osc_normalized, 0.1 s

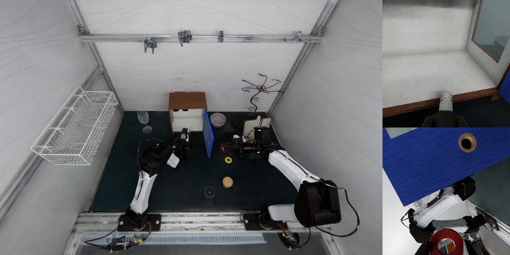R 289 -114 218, 17 95 -28, -40 -20 -89, 33. L 493 73 59, 96 -23 -17, -23 -97 4, 24. Camera -130 65 883, 64 -1 -77, -1 -100 1

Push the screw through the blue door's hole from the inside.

[0.000, 0.000, 0.000, 0.000, 0.000, 0.000, 0.52, -0.138, -0.003, 0.058, -0.169, 0.072, -0.099, 1.00]
